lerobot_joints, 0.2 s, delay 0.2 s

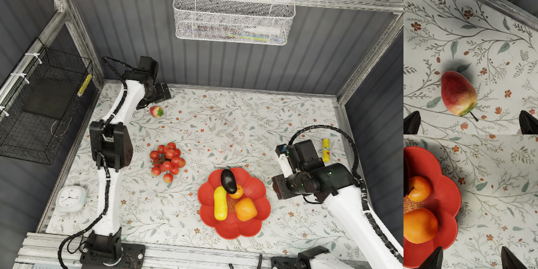R joints 21 65 58 -64 3 1, 222 -221 168, 31 8 -95, 35 -94 3, 58. L joints -4 141 135 -58 -1 -28, 578 259 103, 42 -1 -91, 36 -92 18, 96. Camera -80 20 905, 53 3 -84, 8 -100 1
{"right_j1.pos": 21.4, "right_j2.pos": 65.0, "right_j3.pos": 58.3, "right_j4.pos": -64.1, "right_j5.pos": 2.7, "right_j6.pos": 1.2, "right_grip.pos": 60, "left_j1.pos": -4.4, "left_j2.pos": 140.9, "left_j3.pos": 134.7, "left_j4.pos": -58.4, "left_j5.pos": -0.9, "left_j6.pos": -27.9, "left_grip.pos": 99}

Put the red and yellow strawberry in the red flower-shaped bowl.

{"right_j1.pos": -29.3, "right_j2.pos": 44.3, "right_j3.pos": 44.7, "right_j4.pos": -61.4, "right_j5.pos": -26.3, "right_j6.pos": -56.1, "right_grip.pos": 61, "left_j1.pos": -4.1, "left_j2.pos": 141.4, "left_j3.pos": 134.6, "left_j4.pos": -64.6, "left_j5.pos": 0.6, "left_j6.pos": -28.9, "left_grip.pos": 99}
